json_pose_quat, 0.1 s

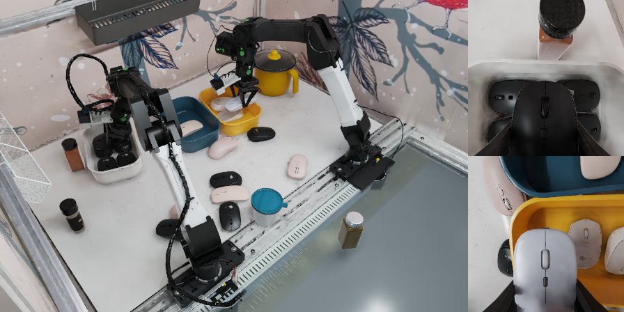R 382 -150 112, -7 18 -98, 97 -21 -11, 56. L 517 278 92, 27 44 -86, 93 -35 11, 60. Camera -421 578 859, 55 -48 -68, -66 -75 -1
{"right": {"position": [0.382, -0.150, 0.112], "rotation": [0.092, -0.778, -0.621, -0.030], "gripper": 0.056}, "left": {"position": [0.517, 0.278, 0.092], "rotation": [0.105, -0.784, -0.560, -0.246], "gripper": 0.060}}

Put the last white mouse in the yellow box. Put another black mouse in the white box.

{"right": {"position": [0.384, -0.146, 0.106], "rotation": [0.086, -0.779, -0.620, -0.024], "gripper": 0.043}, "left": {"position": [0.532, 0.278, 0.101], "rotation": [0.080, -0.783, -0.560, -0.258], "gripper": 0.046}}
